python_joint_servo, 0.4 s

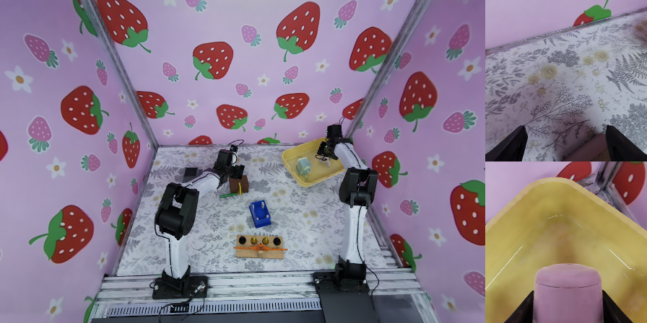R joints -7 141 127 -42 12 18, 603 -413 91, 52 -27 -81, -47 -88 -1, 55. L joints -23 114 77 -3 0 0, 501 98 113, 70 -29 -65, -38 -93 0, 78. Camera -128 76 911, 64 -2 -77, -3 -100 0
right.servo_j([-0.116, 2.460, 2.214, -0.730, 0.212, 0.307])
right.gripper.move(0.055)
left.servo_j([-0.403, 1.984, 1.341, -0.056, -0.008, 0.002])
left.gripper.move(0.078)

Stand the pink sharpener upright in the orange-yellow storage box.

right.servo_j([-0.118, 2.456, 2.131, -0.659, 0.208, 0.305])
right.gripper.move(0.045)
